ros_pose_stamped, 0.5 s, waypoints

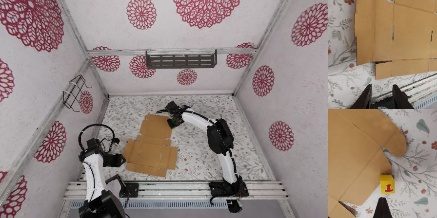R 397 -11 67, 27 15 -95, 48 -88 0, 0. L 137 301 99, 25 -37 -90, -16 -93 33, 32. Camera -126 41 891, 63 1 -78, -1 -100 -2
right_pose: {position: {x: 0.3970, y: -0.0109, z: 0.0668}, orientation: {x: -0.957, y: -0.246, z: -0.150, w: 0.040}}
right_gripper: {position: 0.0000}
left_pose: {position: {x: 0.1372, y: 0.3011, z: 0.0995}, orientation: {x: 0.972, y: -0.057, z: 0.138, w: 0.180}}
left_gripper: {position: 0.0324}

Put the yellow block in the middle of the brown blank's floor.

right_pose: {position: {x: 0.3975, y: -0.0177, z: 0.0694}, orientation: {x: -0.960, y: -0.238, z: -0.141, w: 0.036}}
right_gripper: {position: 0.0004}
left_pose: {position: {x: 0.1372, y: 0.3011, z: 0.0993}, orientation: {x: 0.972, y: -0.057, z: 0.137, w: 0.180}}
left_gripper: {position: 0.0323}
